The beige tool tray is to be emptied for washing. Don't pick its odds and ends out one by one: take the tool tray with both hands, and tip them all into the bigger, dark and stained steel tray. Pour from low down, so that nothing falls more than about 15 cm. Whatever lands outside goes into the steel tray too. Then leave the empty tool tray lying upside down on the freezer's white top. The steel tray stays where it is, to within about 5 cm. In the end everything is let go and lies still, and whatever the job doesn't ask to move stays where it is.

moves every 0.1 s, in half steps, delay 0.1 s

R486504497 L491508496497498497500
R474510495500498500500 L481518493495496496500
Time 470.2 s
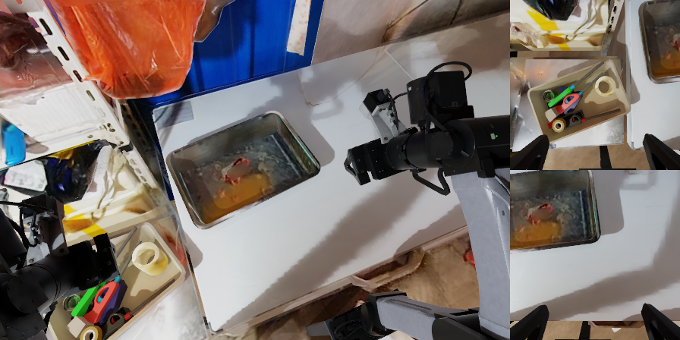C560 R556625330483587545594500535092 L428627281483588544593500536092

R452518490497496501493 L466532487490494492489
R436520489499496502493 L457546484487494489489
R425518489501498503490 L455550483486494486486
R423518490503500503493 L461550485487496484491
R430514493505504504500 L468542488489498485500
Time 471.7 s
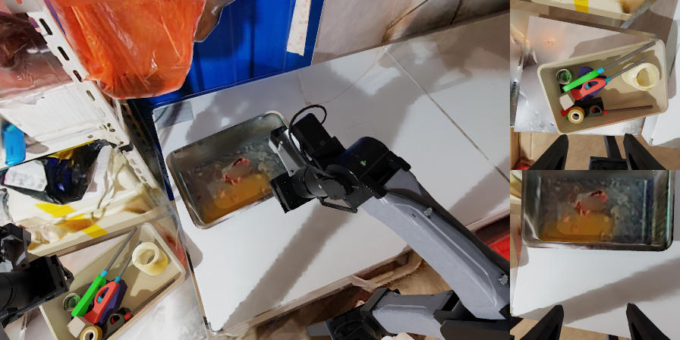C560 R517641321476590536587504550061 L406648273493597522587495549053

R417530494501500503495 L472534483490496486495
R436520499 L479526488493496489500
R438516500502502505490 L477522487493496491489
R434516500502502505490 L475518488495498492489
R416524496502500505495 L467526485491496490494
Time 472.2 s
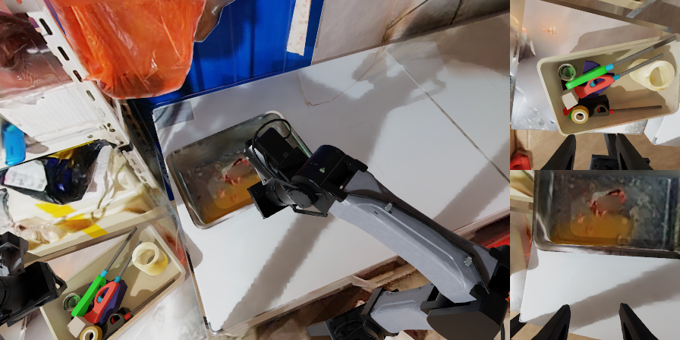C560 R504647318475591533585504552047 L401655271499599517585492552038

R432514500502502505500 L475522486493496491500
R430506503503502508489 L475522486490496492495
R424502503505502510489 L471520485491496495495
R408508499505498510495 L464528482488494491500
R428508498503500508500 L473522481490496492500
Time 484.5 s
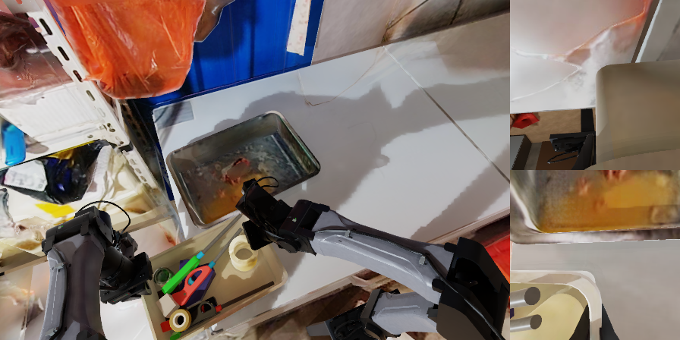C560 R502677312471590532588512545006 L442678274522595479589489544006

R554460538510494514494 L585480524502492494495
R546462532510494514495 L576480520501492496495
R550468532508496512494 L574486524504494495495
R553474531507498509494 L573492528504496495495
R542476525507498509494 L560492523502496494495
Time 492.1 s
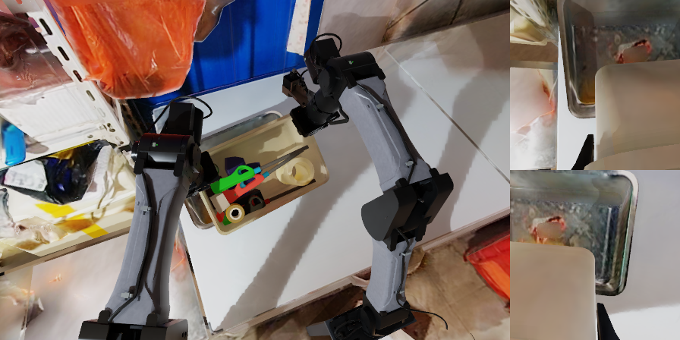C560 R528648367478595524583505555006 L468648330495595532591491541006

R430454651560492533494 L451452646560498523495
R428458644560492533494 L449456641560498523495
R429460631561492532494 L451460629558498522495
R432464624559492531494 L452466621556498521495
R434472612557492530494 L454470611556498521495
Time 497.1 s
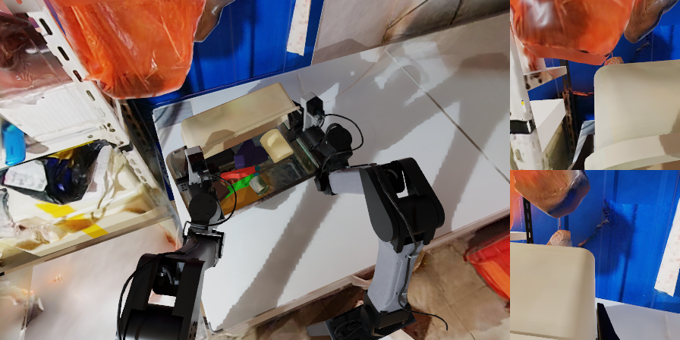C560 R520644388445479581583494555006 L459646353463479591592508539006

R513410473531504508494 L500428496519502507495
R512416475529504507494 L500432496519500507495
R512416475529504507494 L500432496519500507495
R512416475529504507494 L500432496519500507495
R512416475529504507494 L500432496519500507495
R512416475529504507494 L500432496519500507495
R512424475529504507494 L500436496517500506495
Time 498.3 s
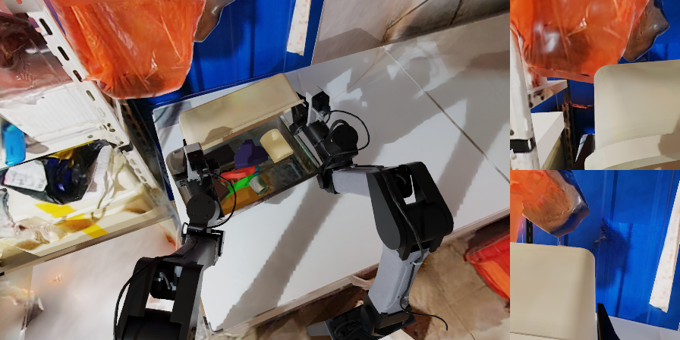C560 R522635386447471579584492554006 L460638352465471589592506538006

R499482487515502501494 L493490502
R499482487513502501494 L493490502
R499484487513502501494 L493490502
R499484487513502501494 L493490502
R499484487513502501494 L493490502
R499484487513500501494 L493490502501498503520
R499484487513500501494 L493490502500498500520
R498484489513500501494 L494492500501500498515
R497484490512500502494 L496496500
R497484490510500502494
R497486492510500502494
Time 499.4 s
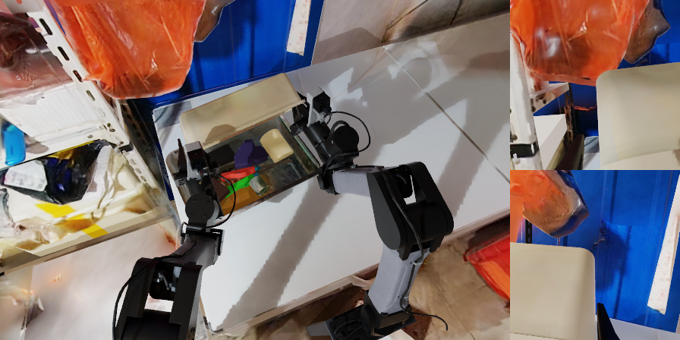C560 R522634386447470579584490553006 L460637352465470589591509539025

R498486493509500505494 L504504491498502495511
R500482494508502507494 L508508479494500493511
R502482494505502508494 L516518459486500491509
R501482496505502510494 L523536440477500487500
R510476495503502510494 L529554430468498483515
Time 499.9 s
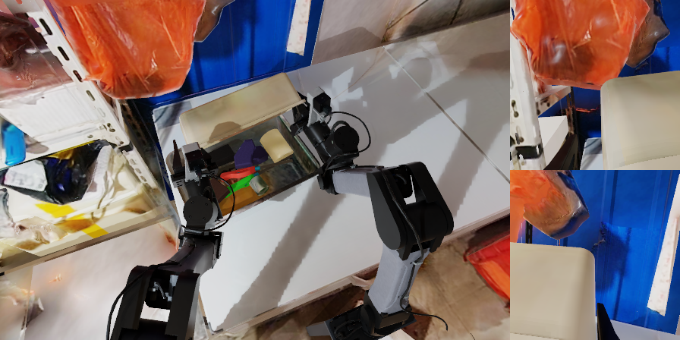C560 R522634386447469579584490553006 L460635349465471589592509539038

R522470493501502509494 L531560424460498481513
R543462495501504509494 L508558422454496476516
R559464497497506507494 L487556422445494475510
R579476506493508506494 L466552421442492474514
R591490513490508505494 L460562420435494473510
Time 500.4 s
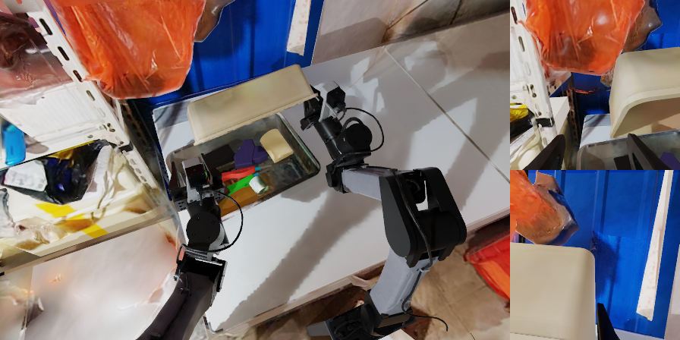C560 R531626385451465580587490548006 L464631334464488593593506536063

R604506525490510505494 L451576420428494475512
R611516534490510505494 L446582422426496474508
R614520539490510505494 L452568424428498475510
R613518545492510503494 L458556424433500473506
R614522554493510506494 L466552427437502474507
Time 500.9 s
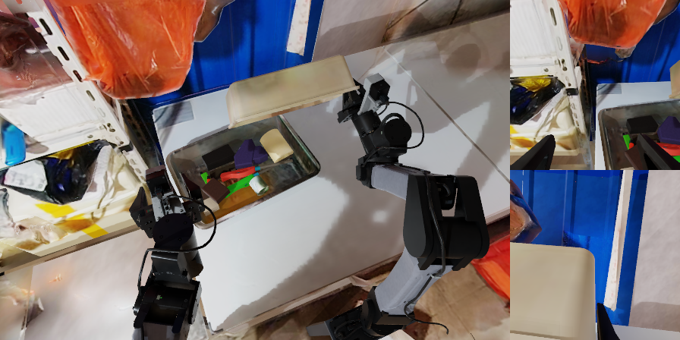C560 R557623389462466586592490537006 L453630319461520590592506538081

R616534561492510505494 L469552428442502474500
R621552565486510508494 L477550436447502476505
R621558565486510508494 L482544440454502476500
R623556564486510510494 L489538451463500479500
R624554562486512510494 L492532459470500482500
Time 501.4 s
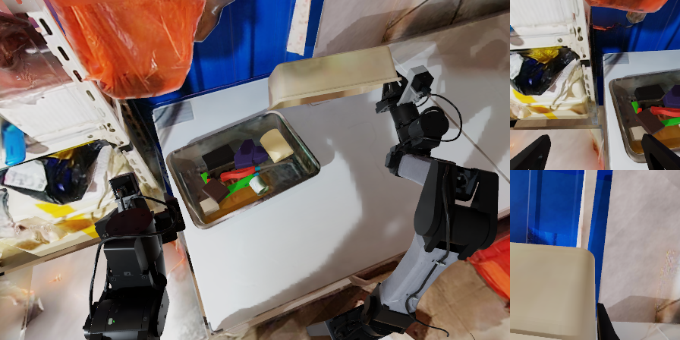C560 R585624397473465590596489525006 L445631308465547581593506536089

R625558560485512511494 L498528467476500484500
R627562561487512512494 L495522473479500488500
R625572560489512513494 L499516480485498490500
R624584558489512511494 L501516487490498492500
R607600549492510510494 L503518493491498495500
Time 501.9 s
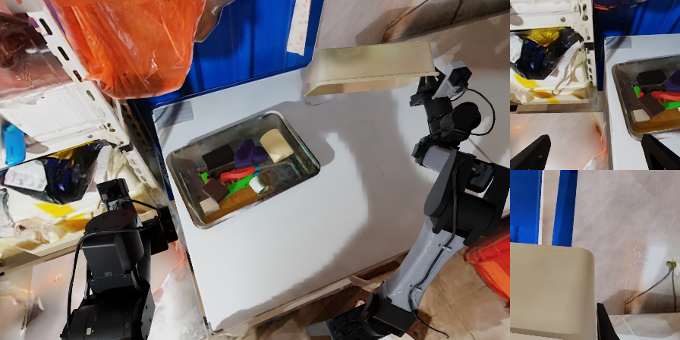C560 R612627404484465592599490513006 L443632303468557576593505535089

R593612544495510509494 L501516496493498495500
R560620533499506508494 L500514496493498495500
R534616524502502505494 L499514497495496496500
R516600515507500505494 L499512497495496496500
R510582508509498504494 L499512497495496496500
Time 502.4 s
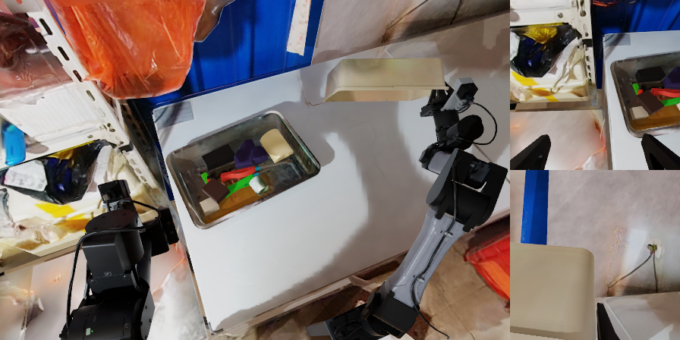C560 R629646409491468594599492507006 L444633303470558576594504534089

R507564505509498505494 L499512497495496496500
R505558504506498507494 L499512497495496496500
R502556505503498510494 L499512497495496496500
R500560506500496511494 L499512497495496496500
R498572506496496511505 L498510499497496497500
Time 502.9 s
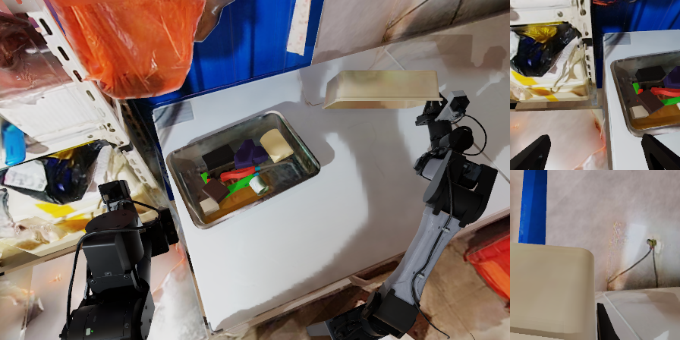C560 R631655409491466594600493507006 L444633302470558575594504534089

R498582506491496512500 L497508501
R497592503488496510509 L499506502
R494600498486496510500 L499506502
R494598487484496509500 L497506501
R493596478481496510500 L497506501
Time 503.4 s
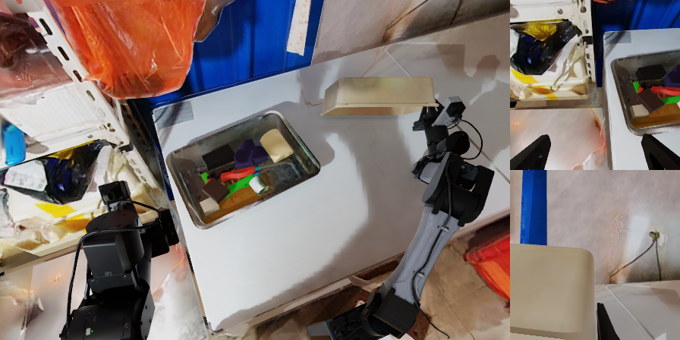C560 R631661409490469595599495509006 L444633302470559575594504534089

R492590471482498508500 L497506501
R492580469482498508500 L499506502
R494584472475498510500 L497506501
R496586477472498511500 L497506501
R494592481468498511514 L499506502
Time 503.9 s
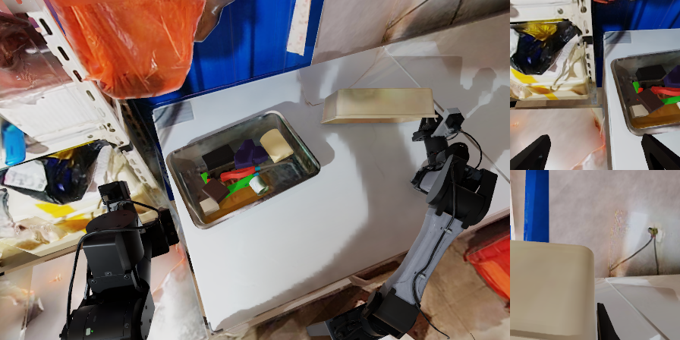C560 R631665402491471595600494508006 L444633302470559575594504535089

R494598483468496511500 L499506502
R494596483466496511496 L499506502
R491576484473496505489 L497506501
R489566483474498501500 L497506501
R489566483473498503500 L499506502
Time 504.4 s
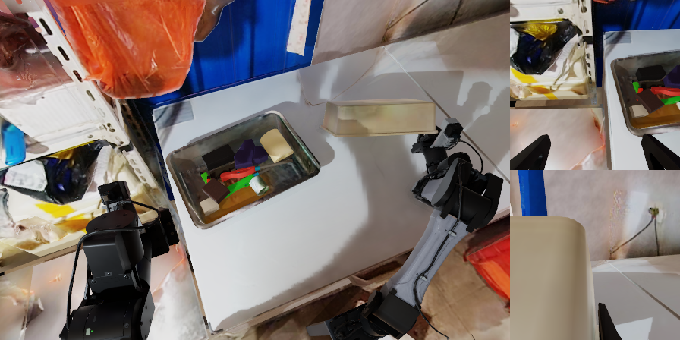C560 R631674397492481598600499508009 L444633302470559575594504535089

R489574483473496505508 L497506501
R489578483473496505508 L497506501
R488580481471496504510 L499506502
R486574480473496503506 L499506502
R484566479476494502500 L497506501
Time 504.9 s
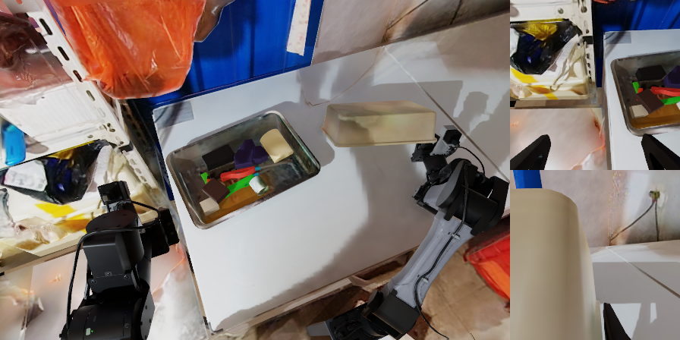C560 R632681392493492599600502508020 L444633302470559575594503535089

R484560479476494502500 L497506501
R486556482478496502500 L499506502
R484552485480496501500 L499506502
R484542492485496501500 L497506501
R484538496487494501500 L497506501
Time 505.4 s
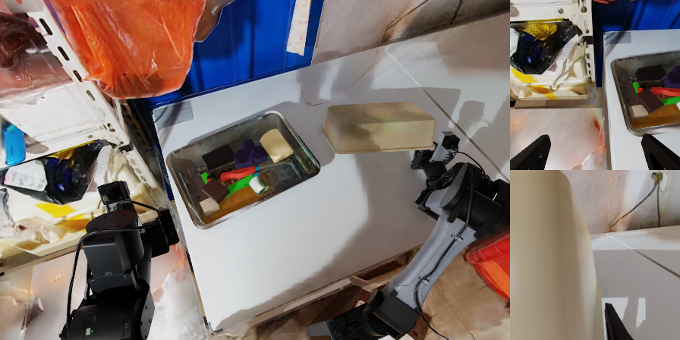C560 R632687389493500600600503507021 L444633302470559575594503535089

R484534498489494500500 L497506501
R483530500491494501500 L497506501
R483528500491494501500 L499506502
R483528500491494501500 L497506501
R483528500491494501500 L497504501
R483528500491494501500 L499504502
R483528500491494501500 L497504501
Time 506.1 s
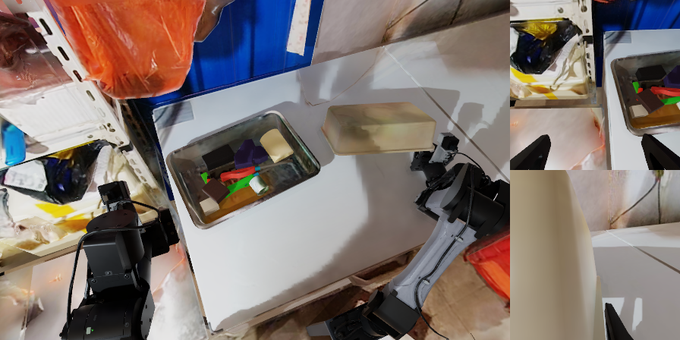C560 R632688388492502600600504507021 L444633302470559575594503535089

R485524501493496502500 L497504501
R485522499494496500500
R485522499494496500500
R485522499494496500500
R487520499495496502500
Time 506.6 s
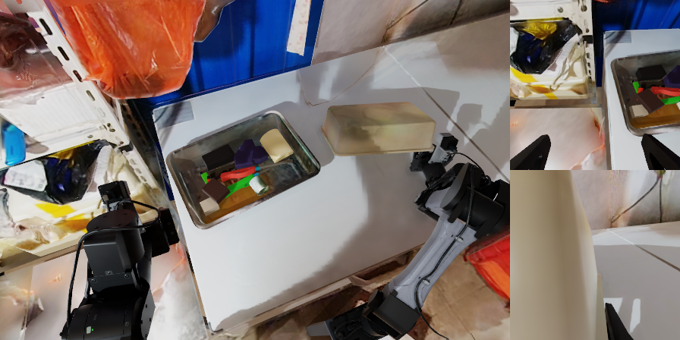C560 R632688388492502600600503508021 L444634302470559575594503535089

R487520499495496502500
R487520499495496502500
R487520499495496502500
R487520499495496502500
R487520499495496502500
R487520499495496502500
R489520500
R491518501
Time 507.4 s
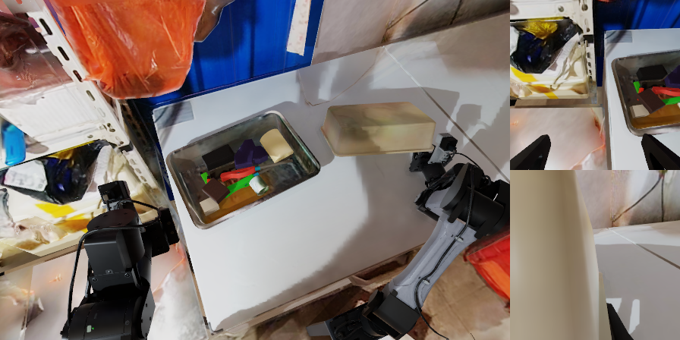C560 R631689388491503600600504509021 L444634302469560574593503536089

R493516502
R493516502
R493516502
R492516486494498500500
R493518474492498499500
R494520453484498496500
R502514443481498493500
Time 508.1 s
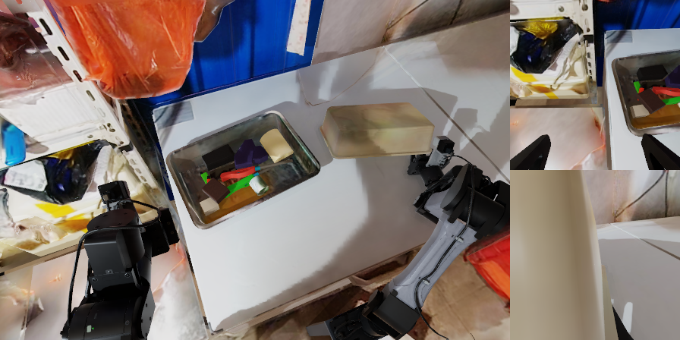C560 R630691386490506599599504510021 L443634302469560574593503536089

R506520438474500495500
R506524440471498493500
R498528448468496494500
R494530453465496495500
R491532452463496497500
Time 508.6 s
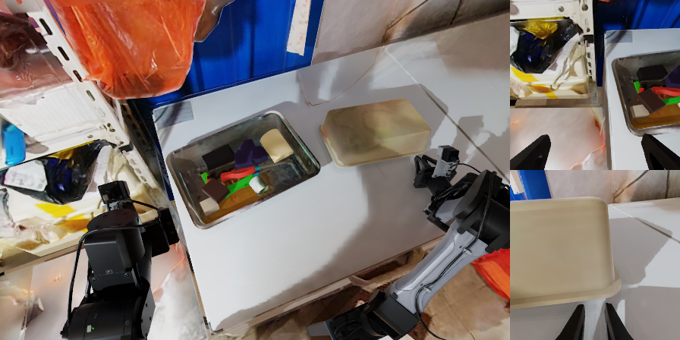C560 R631693374491522597600502509021 L443634302469560574593504536089

R488542446460496500500
R486556429451496505500
R483566414443498508500
R485536404441500508514
R486500401442500506514
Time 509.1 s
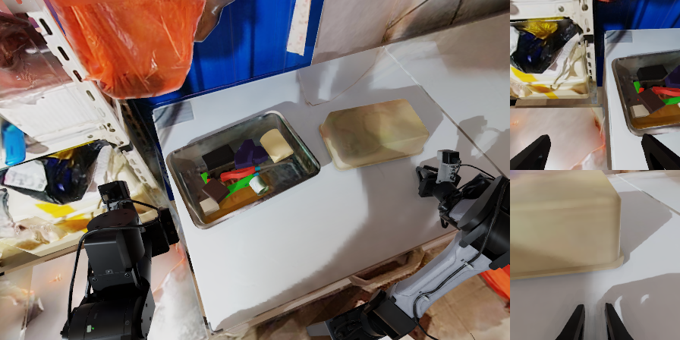C560 R630695364489543590599503511025 L443634302469560574593504536089

R494452421450500502536
R499422440458500499530
R503416463465500497530
R502424467468500499516
R498452467471500504515
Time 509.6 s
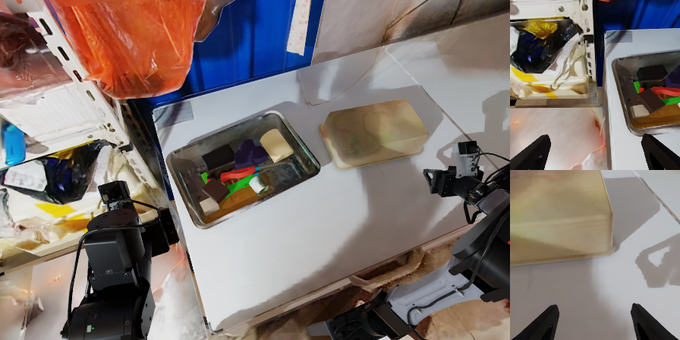C560 R631678355492560580599499511075 L443634302469560574593504536089

R494470470474500505508
R495482474479500505508
R499480480484502503505
R502482488489502502500
R504486491491502501500
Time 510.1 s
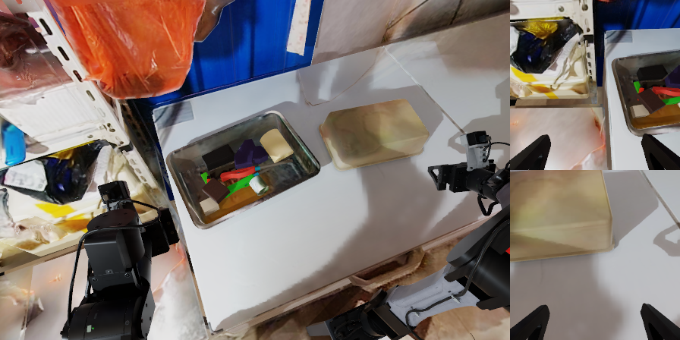C560 R631671352491567574599501511091 L443634302469560574593503536089

R505494493494502500500
R504496495
R503494497
R503494497
R503494497
